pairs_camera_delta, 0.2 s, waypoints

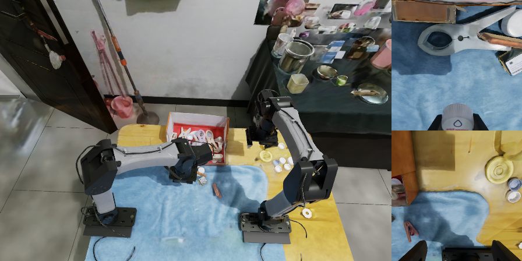R 250 61 860, -3 56 83, 100 5 0, 69. L -49 204 864, -4 57 82, 100 9 -1, 30. Camera 923, 3 -55 -83

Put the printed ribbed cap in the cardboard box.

R: position x=+0 y=+0 z=+0 rotation rx=-0.2 ry=-0.1 rz=-0.3 grip=+1 | L: position x=-7 y=-21 z=+15 rotation rx=+0.1 ry=+0.3 rz=-0.2 grip=-5
